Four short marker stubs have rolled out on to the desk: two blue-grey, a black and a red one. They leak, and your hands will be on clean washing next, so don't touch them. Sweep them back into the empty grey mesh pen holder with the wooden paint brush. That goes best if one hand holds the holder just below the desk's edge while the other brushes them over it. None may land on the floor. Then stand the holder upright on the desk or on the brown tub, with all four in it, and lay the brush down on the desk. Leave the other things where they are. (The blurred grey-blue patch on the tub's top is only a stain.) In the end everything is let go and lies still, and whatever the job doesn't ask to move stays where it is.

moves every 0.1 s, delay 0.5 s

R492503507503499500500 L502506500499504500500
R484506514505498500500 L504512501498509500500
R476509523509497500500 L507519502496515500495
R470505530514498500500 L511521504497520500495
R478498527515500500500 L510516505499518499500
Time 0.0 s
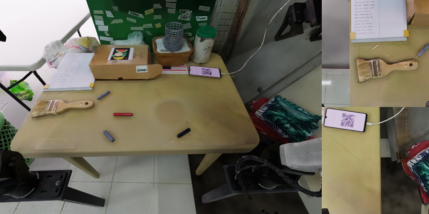C553 R591549345499587549600500502094 L394548335499588548600499503094

R479494530517501500500 L510518506499519499500
R478494533518501500500 L510518507499520499500
R477496531517500501500 L510518507499520499500
R475496533518500501500 L510520507498520500492
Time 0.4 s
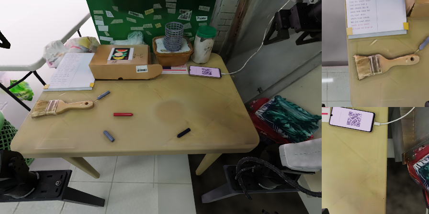C553 R585554348495588548600502507094 L395553334502590543600500496091

R475495535519501502500 L511520506498521500492
R475494533518501502500 L512519506498520500500
R474493535518500502500 L512520506498521499500
R473494538519500503500 L514521506498522499500
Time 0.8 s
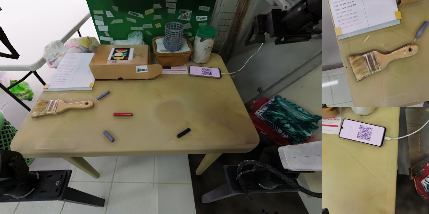C553 R576558356493583555599501512094 L397559334509592538598499480089

R474497537517500502500 L514519505498521499500
R472501538516500503500 L515520504498522500493
R471500540517500503500 L515521504498523500493
R472498537517500503500 L514520503498521500500
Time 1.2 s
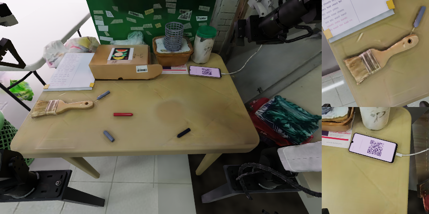C553 R568561363490577564599501515094 L399566335513594532593500464082

R471498538517500504500 L514522503498521500500
R470497539518500504500 L514522503498521500500
R472496536517500505500 L513521503498520500500
R470497536517499505500 L513522503497521500493
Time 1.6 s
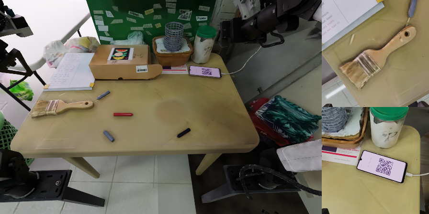C553 R559564371486569571598500519094 L401573336516595526585500447077

R469496537518499505500 L512523502497521501493
R470495534517499505500 L512522501497520501500
R469497534517499505500 L511523500497520502500
R468496535518499506500 L510524501497521503500
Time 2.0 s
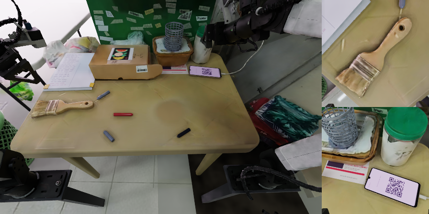C553 R550568380483561577597499522094 L403579336518596519574499433076

R471494533517499506500 L509522500497520503500
R470497533517499505500 L509524500497521504492
R471495533517499505500 L509525499497521504492
R473491531516499505500 L508523498497519504500
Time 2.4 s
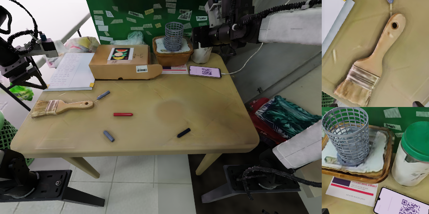C553 R541572389478552583597499526094 L406586337520597513560498420069

R476489529515499505500 L507523498497517504500
R480481528515499505500 L506522498498515503500
R481478527515500505500 L505521498498514503500
R483479524514500505500 L505519498497512502500
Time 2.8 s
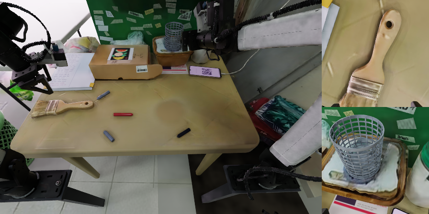C553 R532578397475544586596500528094 L409593338518598508545499410064

R485481518512500504500 L504513498498509501500
R488483515510500503500 L503512497498507501500
R490482514510500503500 L503512495497505500500
R491483515509500502500 L503513495497505500500
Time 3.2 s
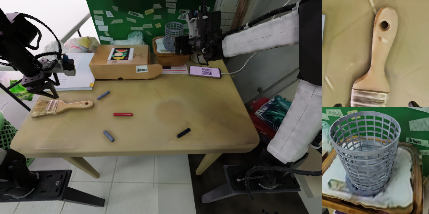C553 R527584404472539588595500530094 L410599338515599505530500405062

R491486515509500502500 L504513495496505500500
R491487514508500502500 L504513495496504500500
R491488514508500502500 L504513495497504500500
R492485512508500502500 L503510494497503500500
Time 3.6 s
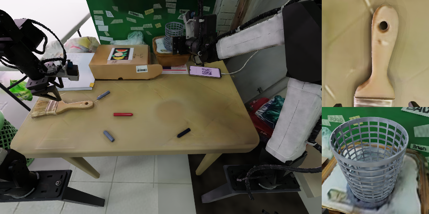C553 R525585407471535589595501530094 L411603339514599504523501403062

R493482511508500502500 L503507494497503500500
R494481509508500502500 L503504495497503500500
R494480509508500502500 L503504494496503500500
R494481509507500501500 L503504493496502500500
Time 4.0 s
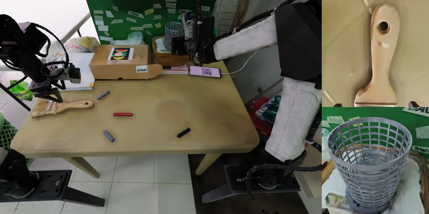C553 R524587409471534589595501530094 L411606339513599504521501402062

R494482509507500501500 L503504493496502499500
R495484507506500501500 L503503493496502499500
R496491504504500501500 L502502494497501499500
R498497501 L502502494497501499500
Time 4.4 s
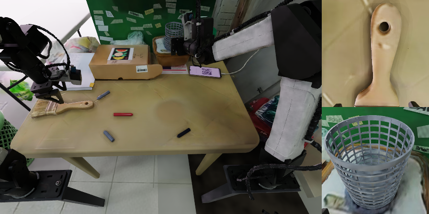C553 R524587409471534590595501530094 L411607339513599504520502402062

L501501494
L501500494
L501500494
L501500496
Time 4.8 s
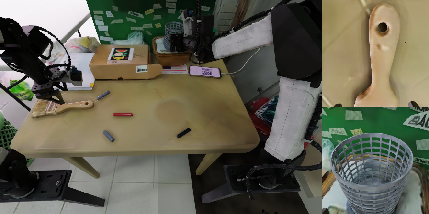C553 R523583412470528591595501531094 L411608339513599503519501402062

L501500497
hold
hold
hold
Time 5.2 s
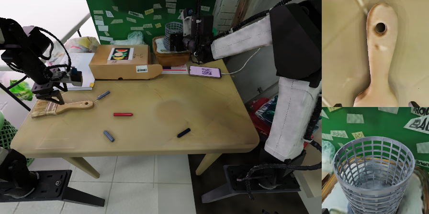C553 R522583412470527591595500531094 L411608338513599502518500402062

hold
hold
hold
R499501502 L500507501
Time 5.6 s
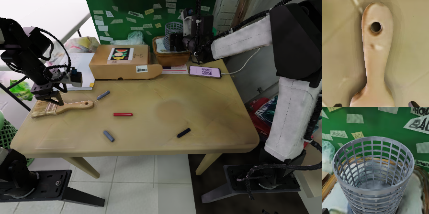C553 R522583412470527592595500531094 L411608337513599501518498402062

R498502504 L501514502
R496504508 L501524503501501501500
R495507509 L502529509503501501500
R494510512 L502528514506501501500
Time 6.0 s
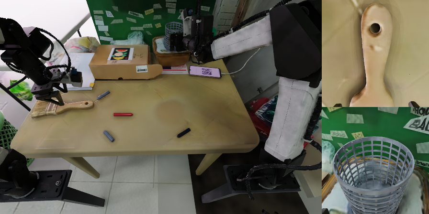C553 R522583412470527592595500531094 L412608337514599501518498402062

R494511514 L501525517507501501500
R494511517 L500518518508500501500
R494512518 L500512518508500501500
R495513518497500498500 L500506517508500501500
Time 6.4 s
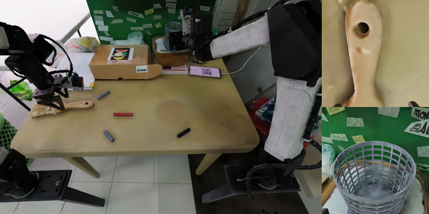C553 R521582414470526592595500531094 L412613334514599495518493402062

R496515517496500498500 L500503516507500501500
R498517514496500498500 L500501514506500501500
R500518512495500498500 L500501513506500501500
R502517507495500497500 L500500512505500501500
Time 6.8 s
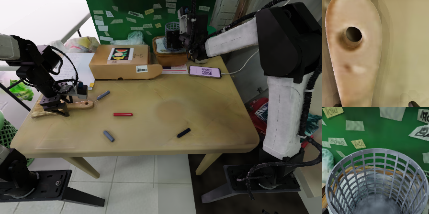C553 R519583419470524592595501531094 L412621334514599494517492402062

R503514503495500498500 L500500512505500501500
R504513500496500498500 L500500511505500501500
R505511500496500498500 L499500508503500501500
R505511500496500498500 L499500504502500501460
